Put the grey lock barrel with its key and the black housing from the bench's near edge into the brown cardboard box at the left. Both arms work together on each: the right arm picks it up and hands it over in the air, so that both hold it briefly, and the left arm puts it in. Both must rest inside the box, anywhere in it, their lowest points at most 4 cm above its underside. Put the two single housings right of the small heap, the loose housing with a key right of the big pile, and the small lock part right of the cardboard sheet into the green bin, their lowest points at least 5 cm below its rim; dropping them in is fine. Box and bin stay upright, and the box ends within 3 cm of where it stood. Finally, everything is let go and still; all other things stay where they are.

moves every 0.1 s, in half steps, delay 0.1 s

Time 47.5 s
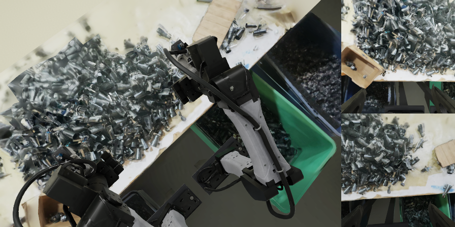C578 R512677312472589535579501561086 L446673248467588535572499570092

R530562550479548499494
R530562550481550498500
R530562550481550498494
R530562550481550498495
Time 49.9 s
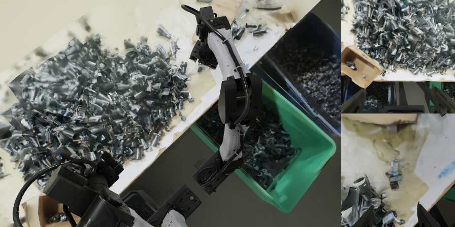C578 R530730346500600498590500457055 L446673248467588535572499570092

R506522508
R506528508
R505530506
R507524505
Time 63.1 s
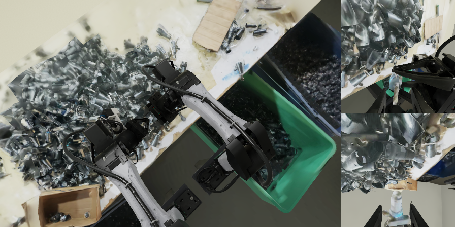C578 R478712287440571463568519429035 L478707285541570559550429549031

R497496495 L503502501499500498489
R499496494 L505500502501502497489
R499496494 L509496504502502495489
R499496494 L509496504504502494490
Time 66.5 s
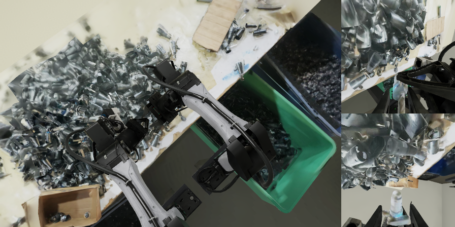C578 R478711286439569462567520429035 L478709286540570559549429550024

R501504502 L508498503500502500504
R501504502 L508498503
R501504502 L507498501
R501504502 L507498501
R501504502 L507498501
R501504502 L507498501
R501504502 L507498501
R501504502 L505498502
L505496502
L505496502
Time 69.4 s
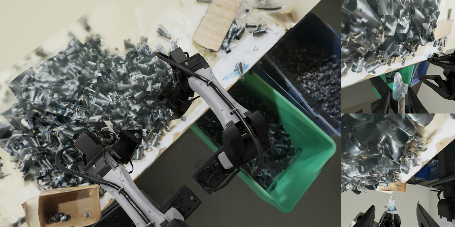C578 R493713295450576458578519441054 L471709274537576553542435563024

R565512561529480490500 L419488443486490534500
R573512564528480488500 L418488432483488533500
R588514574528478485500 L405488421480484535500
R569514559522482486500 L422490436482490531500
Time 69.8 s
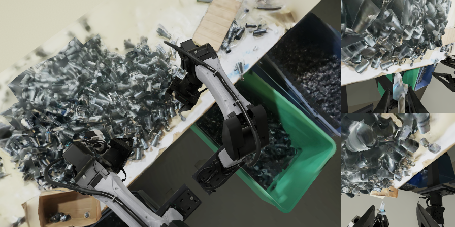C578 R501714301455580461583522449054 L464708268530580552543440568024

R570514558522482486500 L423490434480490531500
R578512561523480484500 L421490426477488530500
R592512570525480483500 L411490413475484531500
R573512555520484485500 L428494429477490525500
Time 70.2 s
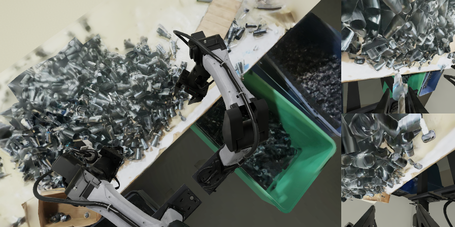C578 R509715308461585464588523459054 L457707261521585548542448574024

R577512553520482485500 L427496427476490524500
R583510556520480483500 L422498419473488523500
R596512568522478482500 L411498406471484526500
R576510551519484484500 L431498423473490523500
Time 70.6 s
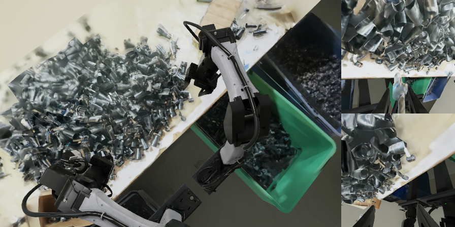C578 R518716315467589468592523469054 L448706253512589544540455580024

R579510549518482482496 L432498420472490521500
R586508555518482482500 L428498413470488520500
R599510566521480480500 L418496401468484521500
R581510548516484483500 L436496416472488519500
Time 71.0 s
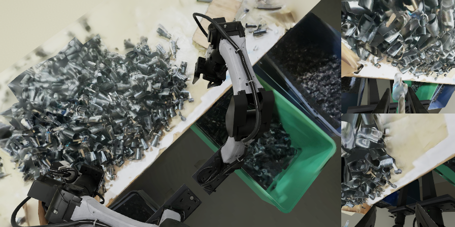C578 R527717322474593473595521479051 L440705246505592538538463585024

R580510547516484483500 L438496415472488519500
R587508556518482482500 L433494409469486518500
R601510565519480481500 L421494399465484520500
R584508549516486483500 L439496412470488516500
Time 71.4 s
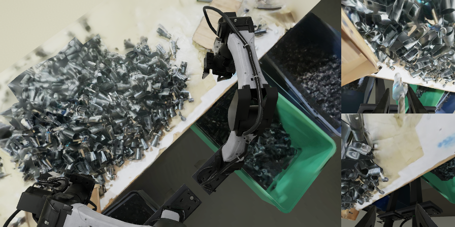C578 R536719328480595477598518489051 L433705238497595532534471589024

R584508549518484482500 L445502416470488516500
R590508557519482481500 L445506416471488517500
R602510567521480480500 L436510409469486518500
R584508549515486481500 L450506420472488515500
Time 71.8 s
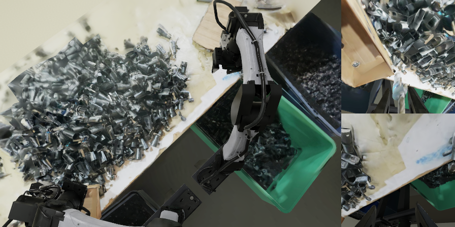C578 R546720335485598484599515499051 L427706232492596525531478593024

R585508547515486481500 L455518426472488512500
R591508554518484482500 L455526431473488514500
R599510562519484481500 L459538429471488510500
R597522554515484481500 L473566431471486504500
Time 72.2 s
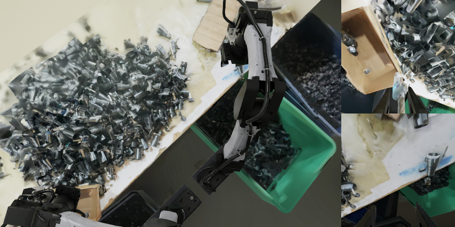C578 R555721342491599491599510508051 L420708229484596521529484594024

R587528547513486482500 L478582435472486503500
R573526537510490484500 L487572439474486502500
R559528528506496486500 L490564442476486501500
R548528523505498488500 L489554447477486503500
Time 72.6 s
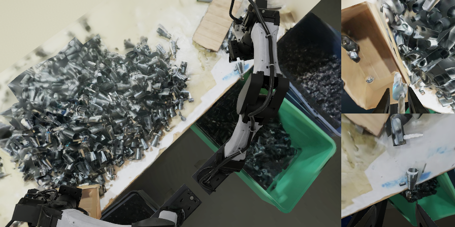C578 R562726348495600497598506517051 L418719227482597517527489595023

R542530517502502490500 L491552448478486500500
R540532509499504489500 L491546448478486500500
R540532504497506490500 L492540450480488501500
R538528499495506491500 L493528452480488501500
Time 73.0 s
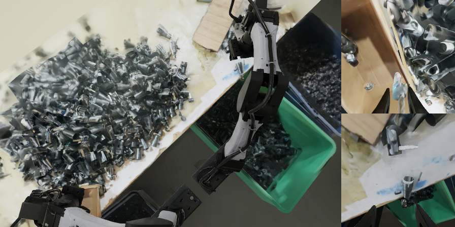C578 R564728351496600500598504520051 L417727226481597514525491596023

R537526497495506491500 L494524454480490501500
R537528497496506493500 L491524453480490501500
R537528497496506493500 L494530454479490499500
R537530497495506491500 L495530455479490499500
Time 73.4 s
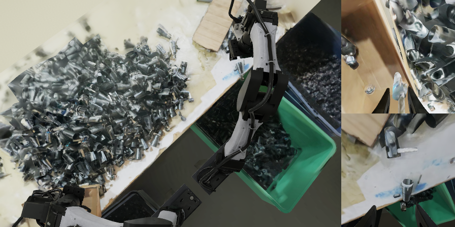C578 R564730352496600500598504520051 L416729225480597513524492597023

R537530497495506491500 L493528456480490501500
R536528495495506491500 L493520456480490501500
R536524495496506493500 L495516455482490500520
R536520495496506493500 L493510456482492500520
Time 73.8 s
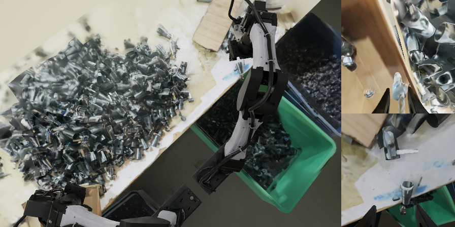C578 R564732352496600500598504520051 L416732225480597512523493597027

R536518495496506493500 L494510458482492500512
R536518495495508491500 L496510462485494501500
R536518495495508491500 L496510462485492501500
R536518495496508493500 L496510462485492501500
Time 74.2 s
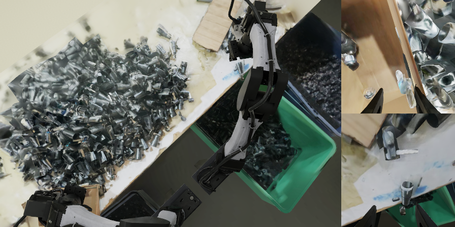C578 R564732352496600500598504520051 L416732224479597510522494597042

R534516496496508493500 L496508462485494501500
R534516496496508493500 L496508462485494501500
R536516495498508492500 L496508462485494501500
R536516495498508492500 L496508462485494501500
R535514493495508491500 L496508462485494501500
R536512495495508491500 L496508462485494501500
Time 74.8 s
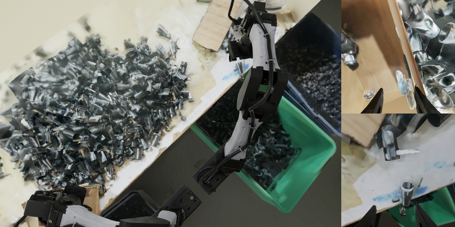C578 R564733352496600499598504520051 L416732224479597510522495597042

R534512496498508492500 L495506464487494500500
R534510496498508492500 L497506472488496499500
R534512496496508493500 L498504479493496499500
R534512496498508492500 L497502481493498499500
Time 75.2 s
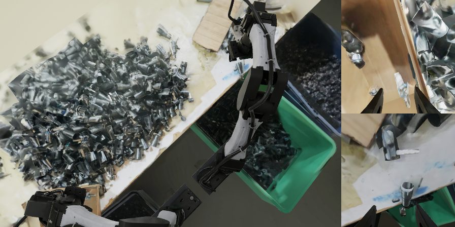C578 R564733352496600499598504520051 L416733223479598507521498598042

R534510496498508492500 L498502483494498501500
R534510496498508492500 L498500483494498501500
R534512496498508492500 L498500483494498501500
R536510495498508492500 L496500484494498501500
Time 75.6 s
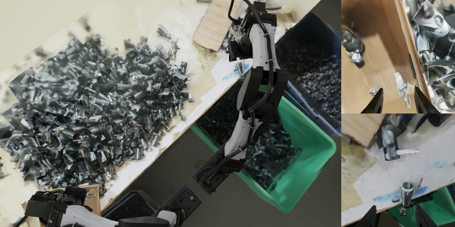C578 R564733352496600499598504520051 L416733222479598507521498598042

R534510496498508492500 L496500484494498501500
R534510496498508492500 L496500484
R534510496498508492500 L496500484
R534510496498508492500 L496500484
R534510496498508492500 L497500486
R529510496496506493500 L497500490
R521510496497504495500 L499500494
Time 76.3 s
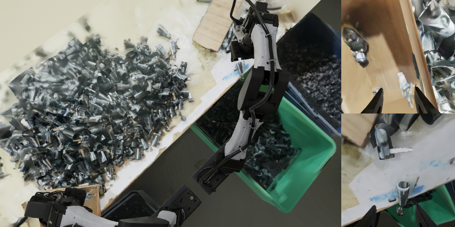C578 R567733352498600500598502519051 L416733221479598504520500598042

R511508499
R504504500
R504504500
R504504500
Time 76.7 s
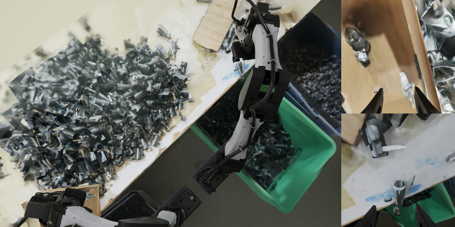C578 R568734352500600499598501518051 L416733220479598504520501598042

R504504500
R504504500
R504504498
R504504500
R502504499
R503504501
R502504499
R502504499
R502504499
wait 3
R503514501
R503526501
R504538498498500501500
R503540496
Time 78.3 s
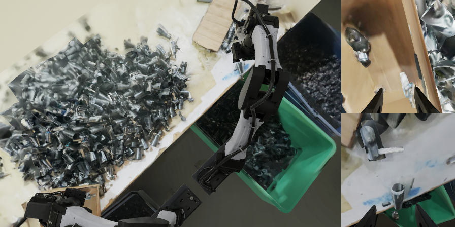C578 R569737352500600500598500518051 L416733220479598504520501598042

R503534496498498501500
R501528497
R500522500
R500520500
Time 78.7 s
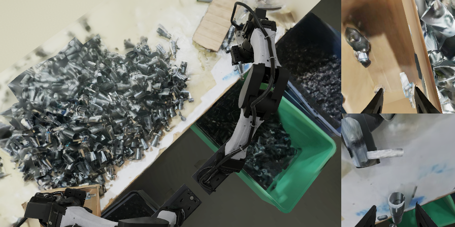C578 R569742352500600499599500517051 L416733220479598504520501598042

R500516500498496501500
R501512497
R502512499
R500508500
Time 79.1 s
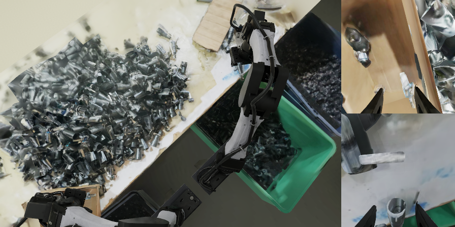C578 R569745352500600499599501517051 L416733220479598504520501598042

R500504500
R500502500500496500495
R500500500500496500495
R500500500500496500490
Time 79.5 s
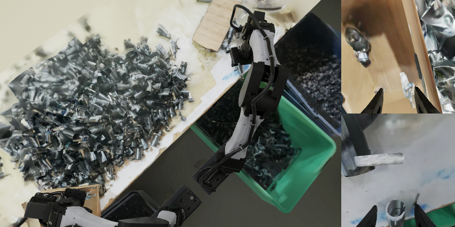C578 R569746352500600498598501517047 L416733220479598504520501598042

R500500500500496500490
R500500500500496500490
R500500500500496500490
R499500498500496500490
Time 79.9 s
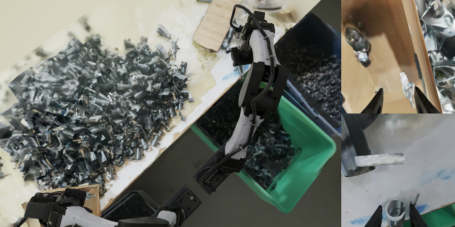C578 R569746352500600498598501518032 L416733220479598504520501598042

R499500498500498500490
R500500500500498500490
R498498501500500500490
R498498501500500500495
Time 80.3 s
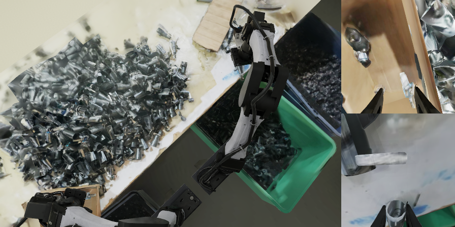C578 R569746352500600498598501519024 L416733220479598504520501598042

R500498500500500500495
R498494501500500500495
R498488501500500500505
R499488503
R499490503
R498488505
R498490505
R498490505
R500488504
R500490504
R498488505
R498488505
R500490504
R498490505
R500490504
R498490505
R498476501500502500500 L498486501
R497460499498504501500 L498476501502500499500
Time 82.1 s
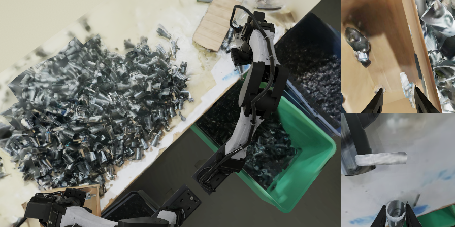C578 R569746351500600498598501519024 L416733220479598504520501598042

R493422495496508505500 L496440502504502500500
R492386502498514505500 L487406502505502502500
R481374498499520507500 L484382508508506507500
R468376490499526507500 L485370514511508508500
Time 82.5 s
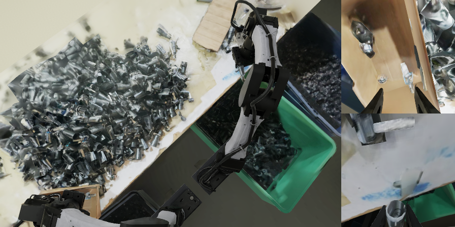C578 R568737347497599488599505516024 L418726219485599503520500598042

R449400479498528510500 L498386523513510507500
R435416475501528511500 L506404529515512508500
R425428473503526510500 L516424530516512505500
R417436466501526511500 L525438541519514502500
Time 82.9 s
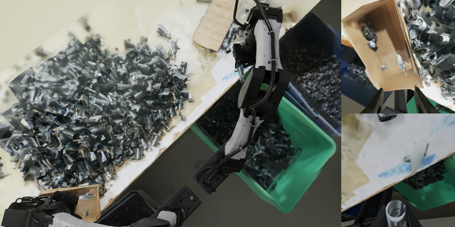C578 R563726341493598480600508504024 L419712221488599507523496597042

R415446452496526513500 L534446548521516501500
R413456444491528514500 L541450553522518500500
R432462460495522512500 L528456546520514503500
R432462460495522512500 L533460551521516502500
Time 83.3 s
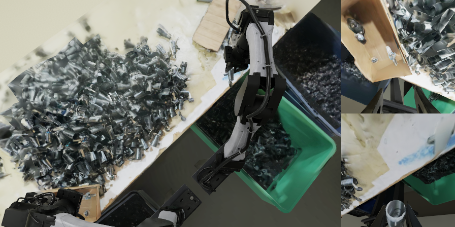C578 R553722334487596476599512493024 L425707225493599515528487595042

R427460454493524513500 L545464558522518500500
R414458443489524514500 L559464566525522496500
R432460459495520512500 L547472552521516498500
R432460459495522512500 L551480550522516495500
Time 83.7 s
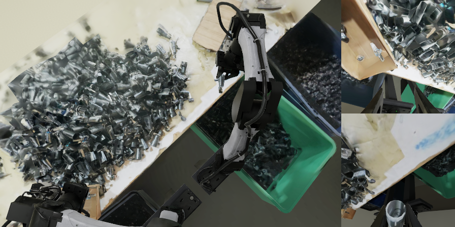C578 R544720327481594472597515484024 L430703232496597524534479592042

R428462452490524512500 L561484554522518491500
R415460440489526513500 L572482562523520488500
R432462456493520513500 L554482549520516492500
R432462456493522513500 L556482548520516492505
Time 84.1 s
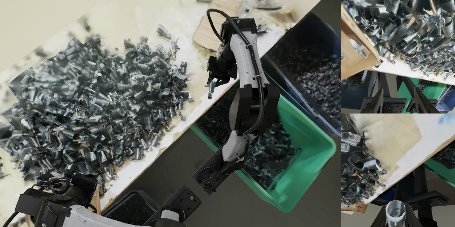C578 R535718320475591468595517474024 L438702239503595532539469587042

R429462449489524513500 L562484551522518491505
R417460439487526514500 L576482560525520487500
R434462455491522514500 L558482547520516492500
R434462455491522514500 L558482547522514491500
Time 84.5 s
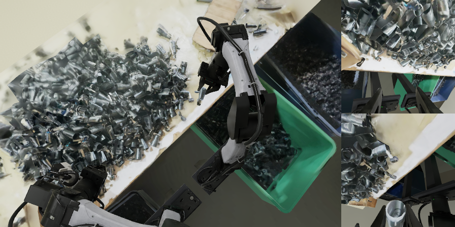C578 R526715313469588465592519465024 L445701245511591539544460581046

R430464451489524513500 L564482550523516488500
R416464442488526515500 L575480558525518487500
R433466458491522514500 L559480544521514489500
R433464458489522514500 L559480544521512489500
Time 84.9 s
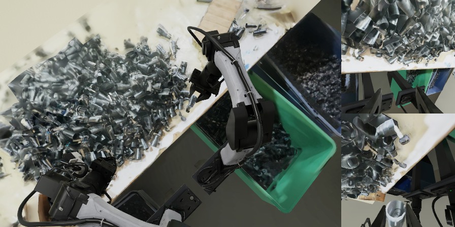C578 R517713305462584462588519456024 L453700252518587545548452573046

R429466453487524514500 L565482548522514486500
R418464441485526514500 L577480557525516483500
R436464454489522513500 L558480542520512487500
R438462453487524514500 L554480544520510487500
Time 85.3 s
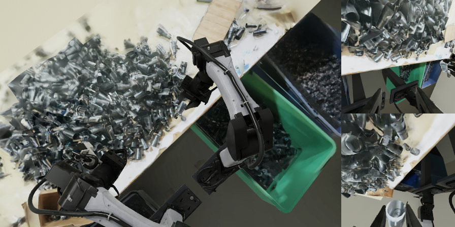C578 R507711299456581461583520448024 L462699258528582550550443565046

R431464450485524514500 L556482548521510489500
R421462437481526516500 L567482556524512485500
R440464452484522513500 L551482539518508486500
R439470455481522512500 L544490542516506487500
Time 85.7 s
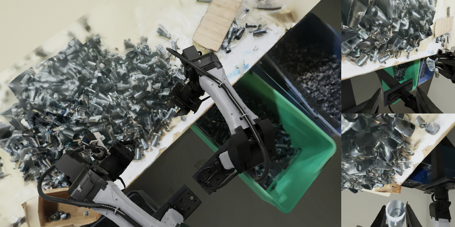C578 R498709292449577462577521440024 L468698265534576554552436557046

R434478460483520511500 L540496547514506488500
R435480457483518511500 L541498544511506487500
R444482466484516508500 L531502538507502487500
R454488476486512507500 L522508534505500488500
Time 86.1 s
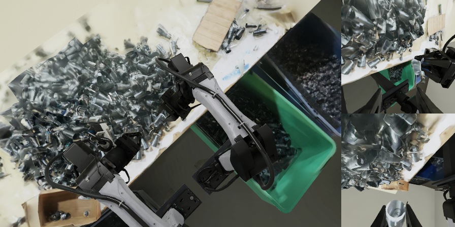C578 R489710288443574463571521433024 L472698272538573557553432551046

R461492482488508506500 L518512531503500489500
R467494483489506505500 L518514527501500488500
R469494484490504503500 L516512523499500489500
R478494484490502503500 L517508516500500491500
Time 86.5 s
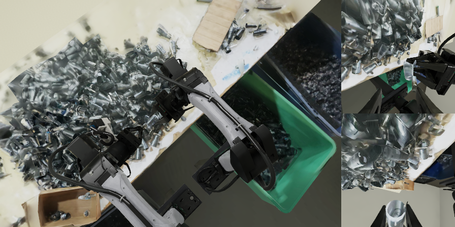C578 R483711288441572464568521430024 L473700276539571559552431550046

R479494486490502503500 L514508513500500491500
R478496489493500504500 L514508513501500493500
R477498487493500504500 L513510516501502493500
R477498487493500504500 L515510517501502493500
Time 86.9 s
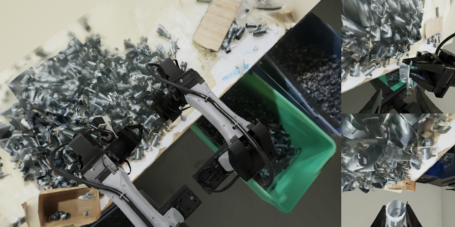C578 R481712288441572464568520429024 L473701278538571559552430550046

R479494486493500504500 L514510513500502491500
R484492486493500504500 L514506509500502491500
R488490486496498505500 L513504507501502493500
R491490487496498505500 L514502506501502493500
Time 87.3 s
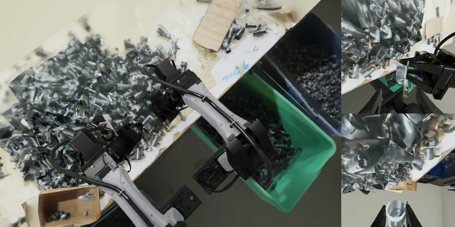C578 R479713288441572463568519429024 L473702279539571559551430550046

R491490487496498505500 L514502506502502495500
R491488487496498505500 L514502506502502495500
R491488487496498505500 L514502506502502495500
R491488487496498505500 L514500506502502495500
R491488487496498505500 L514500506502502495500
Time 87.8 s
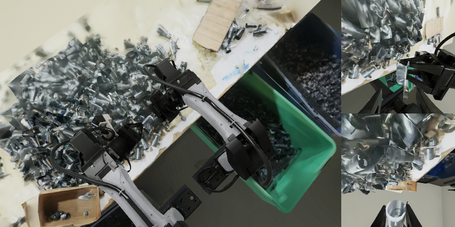C578 R479713288441572463568519429024 L473702279539571559551430550046

R491488487496498505500 L513500504502502495500
R492490488 L513500504502502495500
R495492494 L513500504502502495500
R496494497 L513500504502502495500
